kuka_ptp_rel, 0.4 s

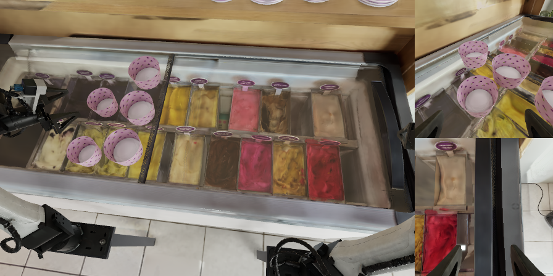R joints -44 112 77 -31 -20 -39, 362 -582 103, 52 -2 -85, -1 -100 2, 56. L joints 39 109 62 -34 71 82, 361 394 139, 63 -71 -32, -75 -66 0, 93. Camera 28 -88 730, 40 9 -91, 11 -99 -5

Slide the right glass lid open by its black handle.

R: PTP_REL {A1 -0.06, A2 -0.06, A3 -0.21, A4 0.27, A5 -0.03, A6 0.31}
R: GRIP(55.0)
L: GRIP(94.0)
